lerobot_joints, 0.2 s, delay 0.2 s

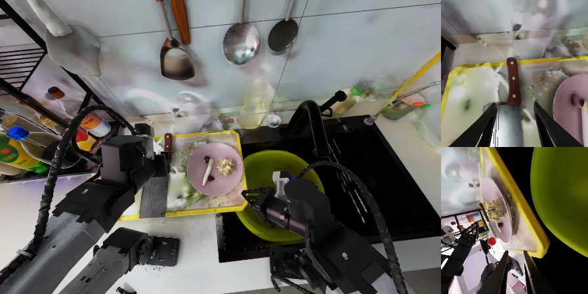R joints 33 34 12 -20 -20 78, 158 -61 71, 41 67 -62, -39 -49 -78, 24. L joints -8 49 25 -22 -8 -10, 264 219 95, 70 5 -71, 8 -100 1, 58. Camera 66 -9 551, 46 7 -88, 7 -100 -4
{"right_j1.pos": 32.6, "right_j2.pos": 33.9, "right_j3.pos": 11.9, "right_j4.pos": -19.6, "right_j5.pos": -20.0, "right_j6.pos": 77.6, "right_grip.pos": 26, "left_j1.pos": -7.8, "left_j2.pos": 49.0, "left_j3.pos": 24.9, "left_j4.pos": -21.7, "left_j5.pos": -8.2, "left_j6.pos": -9.6, "left_grip.pos": 62}

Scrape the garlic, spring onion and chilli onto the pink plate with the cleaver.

{"right_j1.pos": 32.8, "right_j2.pos": 32.9, "right_j3.pos": 14.1, "right_j4.pos": -17.3, "right_j5.pos": -18.5, "right_j6.pos": 76.7, "right_grip.pos": 26, "left_j1.pos": -8.2, "left_j2.pos": 49.2, "left_j3.pos": 25.6, "left_j4.pos": -23.8, "left_j5.pos": -8.6, "left_j6.pos": -10.9, "left_grip.pos": 62}
